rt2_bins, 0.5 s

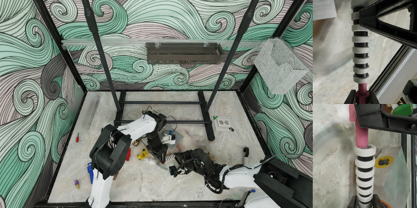R 242 -40 50, 56 60 -57, 65 10 75, 17. L 211 39 77, -51 -31 -80, -56 -59 58, 15. Camera -52 74 844, 63 -1 -78, -1 -100 1

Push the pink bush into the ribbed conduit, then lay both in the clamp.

0 128 128 127 127 128 128 255 128 128 127 128 128 128 255
